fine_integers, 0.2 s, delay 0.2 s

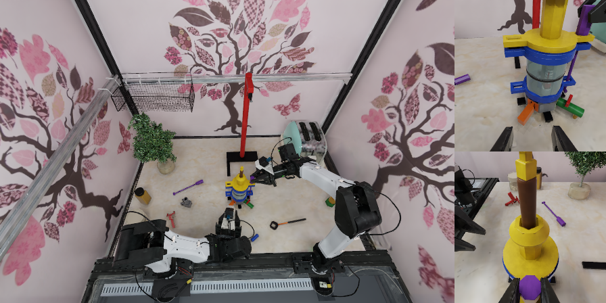R 307 -61 189, -3 92 -40, 100 2 -2, 17. L 180 46 118, 95 -16 -26, -17 -99 -1, 35. Camera -127 63 894, 65 -1 -76, -3 -100 -1
30650,-6119,18874,-14909,-15034,-9496,1745,18018,4582,11777,24113,-2144,18404,3532

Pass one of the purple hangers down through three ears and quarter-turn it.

30701,-6024,19089,-14687,-15145,-9722,4300,18214,4773,11726,24763,-3185,18160,3617
